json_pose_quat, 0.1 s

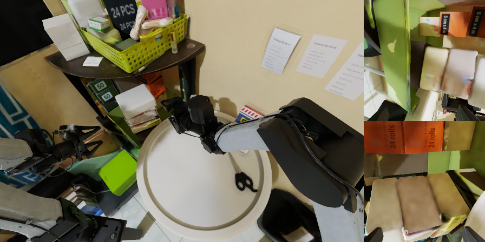R 402 132 92, 54 80 -27, -15 -23 -96, 82. L 291 387 57, 76 -53 -38, 32 -21 92, 72. Camera 30 -5 567, 57 13 -81, 13 -99 -7
{"right": {"position": [0.402, 0.132, 0.092], "rotation": [0.576, -0.763, 0.232, -0.179], "gripper": 0.082}, "left": {"position": [0.291, 0.387, 0.057], "rotation": [0.496, 0.735, 0.387, 0.253], "gripper": 0.072}}

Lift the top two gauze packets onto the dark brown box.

{"right": {"position": [0.411, 0.140, 0.101], "rotation": [0.601, -0.746, 0.228, -0.175]}, "left": {"position": [0.295, 0.387, 0.061], "rotation": [0.523, 0.717, 0.380, 0.262]}}
